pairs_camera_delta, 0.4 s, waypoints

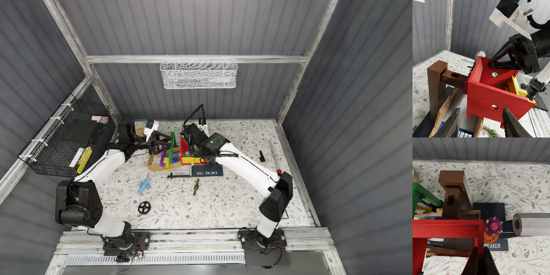R -13 27 779, -2 -10 99, 100 -4 2, 6. L -170 20 776, 98 -4 19, 18 57 -80, 47. Camera 894, -1 -63 -78

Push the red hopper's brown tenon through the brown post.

R: position x=+0 y=-5 z=+2 rotation rx=+0.1 ry=-0.1 rz=+0.0 grip=-6 | L: rotation rx=+0.0 ry=+0.1 rz=+0.0 grip=-1
